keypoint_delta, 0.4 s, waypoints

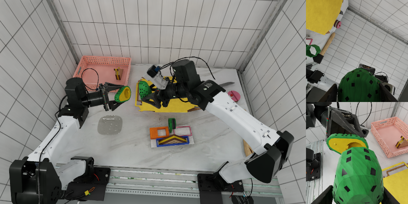R -16 539 405, -83 50 26, 34 9 94, 63. L -122 570 432, 93 10 35, -8 -87 49, 63. Camera 856, 1 83 56, 100 -1 0

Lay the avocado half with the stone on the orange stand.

R508499493513503536483495460 L499504501500535485494465526
